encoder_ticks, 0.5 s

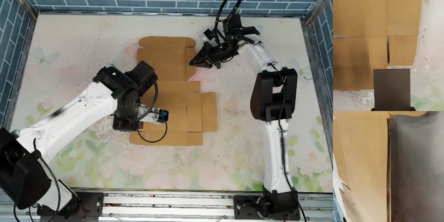R joints 10 153 130 -57 -52 14, 510 -86 23, -2 80 -60, 0 -60 -80, 2. L joints -39 98 80 -73 -1 53, 237 122 119, 0 3 -100, -100 -1 0, 28. Camera 0 9 839, 36 0 -93, 2 -100 0
2161,3785,3530,1403,1459,2204,2,1608,3161,2961,1214,2035,2655,28

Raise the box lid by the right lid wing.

2155,3786,3532,1398,1455,2196,0,1600,3188,2978,1228,2035,2646,15
